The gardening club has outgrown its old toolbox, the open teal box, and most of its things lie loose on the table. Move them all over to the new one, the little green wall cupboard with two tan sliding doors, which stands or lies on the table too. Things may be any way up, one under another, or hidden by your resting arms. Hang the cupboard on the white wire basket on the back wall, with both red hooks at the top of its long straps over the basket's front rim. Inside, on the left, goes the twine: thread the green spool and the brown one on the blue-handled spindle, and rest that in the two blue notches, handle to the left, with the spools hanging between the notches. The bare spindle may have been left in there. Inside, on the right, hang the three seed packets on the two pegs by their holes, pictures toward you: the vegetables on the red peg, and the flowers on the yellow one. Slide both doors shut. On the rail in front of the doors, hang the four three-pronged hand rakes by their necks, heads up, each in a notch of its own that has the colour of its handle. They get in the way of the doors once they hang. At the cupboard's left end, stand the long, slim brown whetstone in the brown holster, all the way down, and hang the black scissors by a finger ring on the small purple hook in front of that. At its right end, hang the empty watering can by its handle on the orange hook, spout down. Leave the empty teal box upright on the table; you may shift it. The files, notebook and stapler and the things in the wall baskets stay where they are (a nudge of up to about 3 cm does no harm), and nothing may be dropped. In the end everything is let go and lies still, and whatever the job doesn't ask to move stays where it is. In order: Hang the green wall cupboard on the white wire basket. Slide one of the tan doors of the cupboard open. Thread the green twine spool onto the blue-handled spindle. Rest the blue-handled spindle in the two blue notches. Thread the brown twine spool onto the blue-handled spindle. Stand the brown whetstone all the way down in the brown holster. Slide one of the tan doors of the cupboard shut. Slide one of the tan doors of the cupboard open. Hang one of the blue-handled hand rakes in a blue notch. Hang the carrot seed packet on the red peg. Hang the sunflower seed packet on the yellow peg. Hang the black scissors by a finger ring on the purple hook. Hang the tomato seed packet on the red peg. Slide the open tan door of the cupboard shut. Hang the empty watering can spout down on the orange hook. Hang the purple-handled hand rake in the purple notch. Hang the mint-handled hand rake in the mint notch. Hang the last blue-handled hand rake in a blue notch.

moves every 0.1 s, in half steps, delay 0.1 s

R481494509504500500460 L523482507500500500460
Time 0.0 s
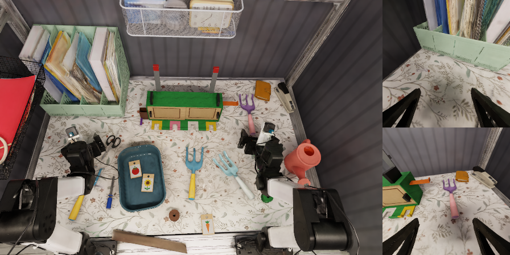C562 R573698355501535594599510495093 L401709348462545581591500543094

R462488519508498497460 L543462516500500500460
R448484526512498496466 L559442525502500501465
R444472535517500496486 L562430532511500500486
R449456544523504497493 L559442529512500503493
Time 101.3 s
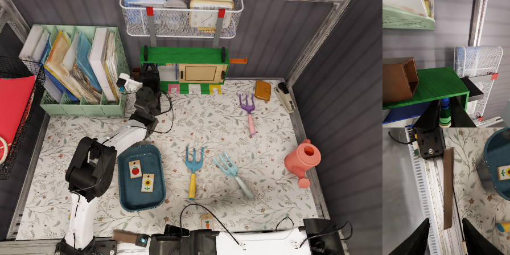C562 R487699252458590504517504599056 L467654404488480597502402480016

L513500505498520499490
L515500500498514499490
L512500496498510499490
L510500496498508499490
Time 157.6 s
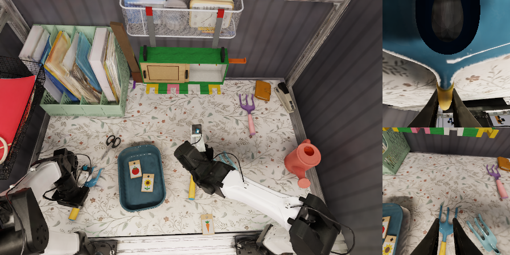C562 R511687335494563577600499509022 L405722285497595468598497481023

R517496416476500516500
R512486434482500516500
R512488434482500516500
R512494429480500518500
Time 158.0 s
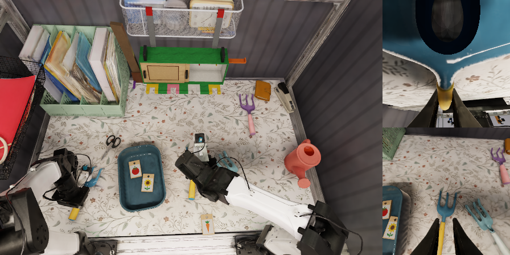C562 R514691324493573568600500510022 L405722285497595468598497481023

R516502416476500516500
R509492437482500516500
R510494435480502516500
R511498431478502517500
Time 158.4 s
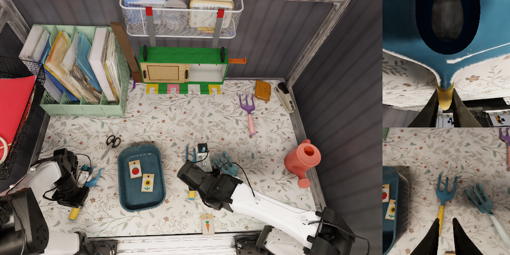C562 R516694313492582557599502511022 L405722285497595468598497481023

R514504415474500515500
R510496435480500516500
R510498435480502516500
R509502430478502517500
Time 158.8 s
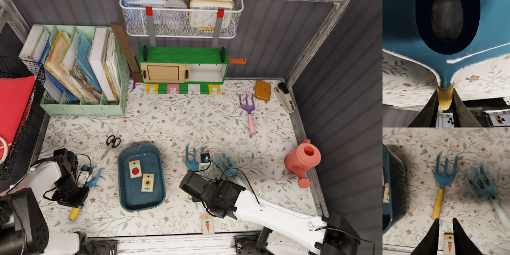C562 R519698301492589545599504511022 L405722285497595468598497481023

R511508416472500514500
R507500436479502515500
R505500435479502515500
R508504430477502514500
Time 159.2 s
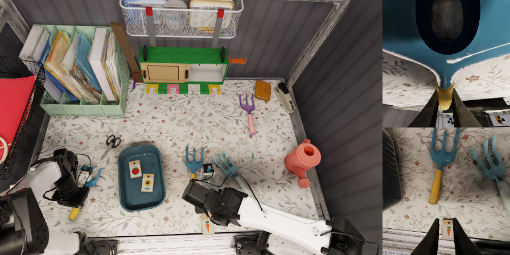C562 R521702290491594532599505511022 L405722285497595468598497481023

R510508420474500515500
R507502436479502515500
R504500443480502516500
R498496452483502515500
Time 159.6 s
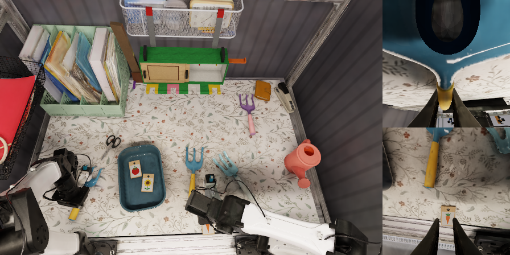C562 R524705281491597521599507511022 L405722285497595468598497481023

R498496454485502515500
R497494460488502514500
R499494467489502515500
R496492474492502514500
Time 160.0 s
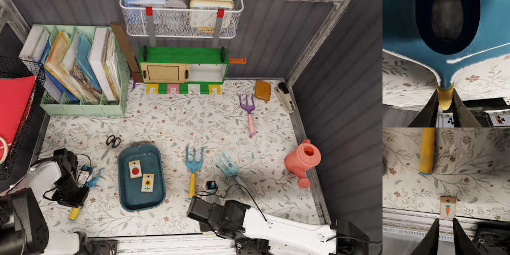C562 R525708273490599512599509510022 L405722285497595468598497481023

R497490477492502514500
R494490478495502513500
R496490479495502513500
R495490481495502513500
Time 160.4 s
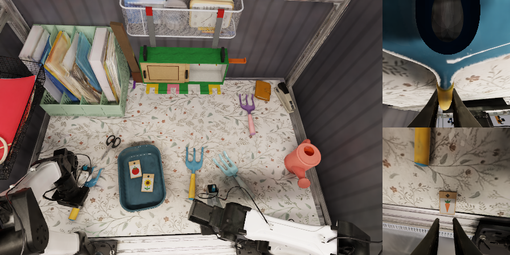C562 R525709270490599507599509510022 L405722285497595468598497481023

R495488487496502514500
R493486491498502514500
R492486494501502513500
R491486496501502513500
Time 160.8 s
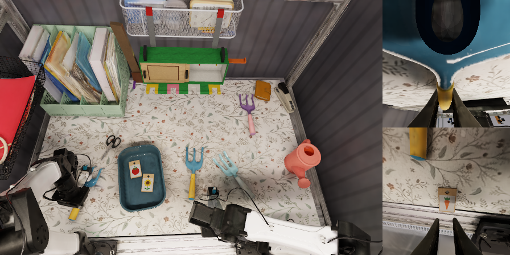C562 R526709268490599505599510509022 L405722285497595468598497481023

R490486498501500513500
R492486499501500513500
R491486501502500512500
R491490501501500507500
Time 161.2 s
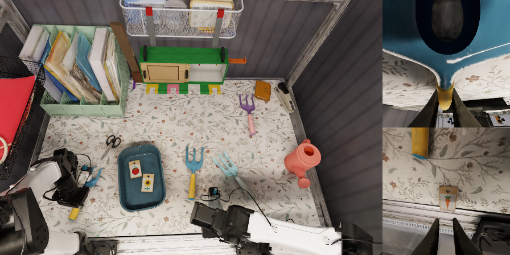C562 R526708267487599505599513509022 L405722285497595468598497481023

R495496502
hold
hold
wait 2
R497500501501500503540 L503474499
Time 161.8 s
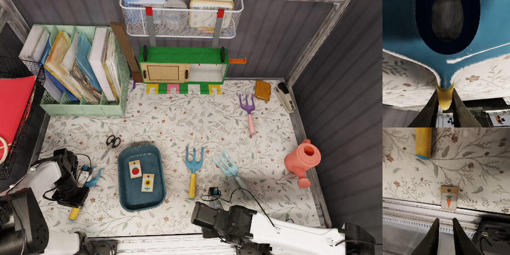C562 R526708267485599505599514509022 L405722285497595468598497481023

R497500501499500502540 L504448500
R497500501500502500527 L519434521509502499490
R500500500500500500507 L531426550522498498490
L537432574536496498490
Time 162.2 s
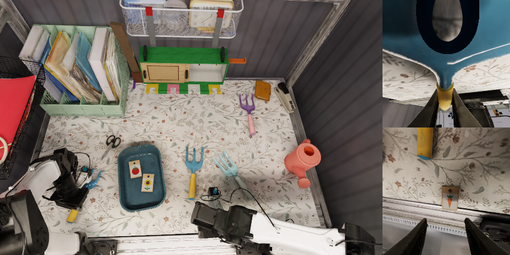C562 R525708267485599505598515509066 L406718283496593464598496479023

L544438592545492495490
L551442597548490494490
L557444604551490493490
L558442611554488490490
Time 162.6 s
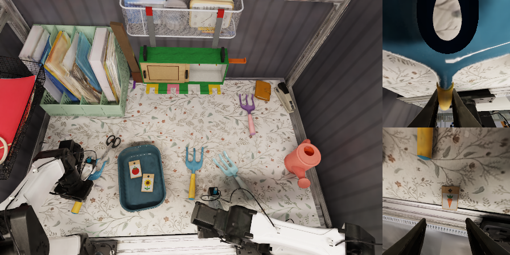C562 R525708267485599505598515509068 L412711291495597475597500478023

L558440615555486488490
L559436620559488488490
L560434627561488489490
L562430628564488488490
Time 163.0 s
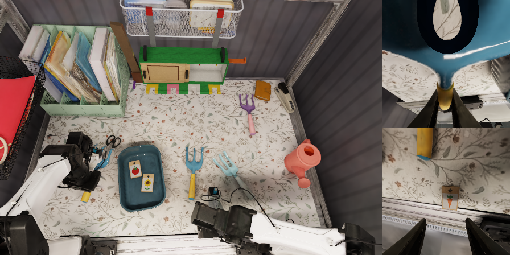C562 R525708267485599505598515509068 L419707300496599488598502479023

L561428629564488488490
L562424632564490486490
L564418633567490485490
L564416633567490485490
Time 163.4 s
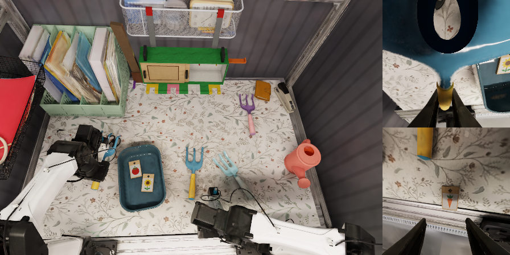C562 R525708267485599505598515509068 L426702311497600504598504482023

L566412633567490485490
L550420614558492485490
L549416616558492485490
L553416617558492485490
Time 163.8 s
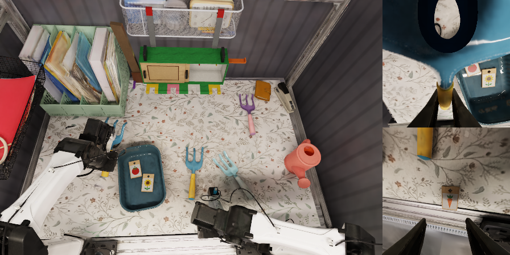C562 R525708267485599505598515509068 L433698320499598520599505484023

L564408628563494485490
L553416613556496484490
L552414615556494484490
L555410618559494483490
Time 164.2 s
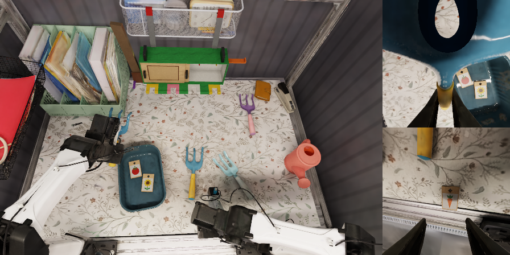C562 R525708267485599505598515509068 L438694329499595533599506485023

L551412608554494486490
L557404613559496483490
L557396617562494482490
L551402606555496482490
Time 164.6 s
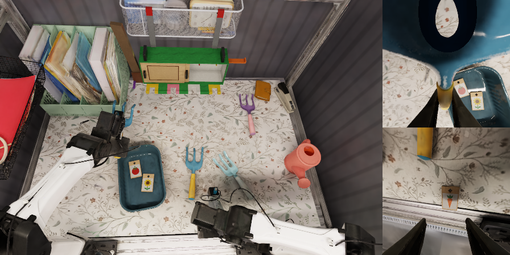C562 R525708267485599505598515509068 L443692336499590543599507487023

L556396610558496481490
L560392616562496480490
L557398604557496483490
L562392610562496480490
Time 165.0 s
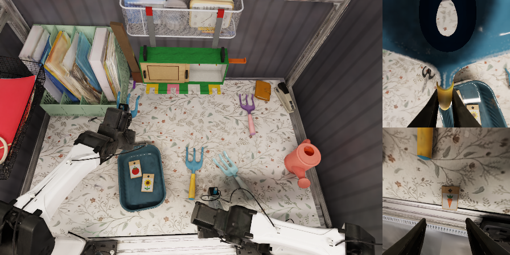C562 R525708267485599505598515509068 L448689345499585553599508489023

L549396592553496481490
L551392597556496480490
L564402602566496477490
L579414613577496476490
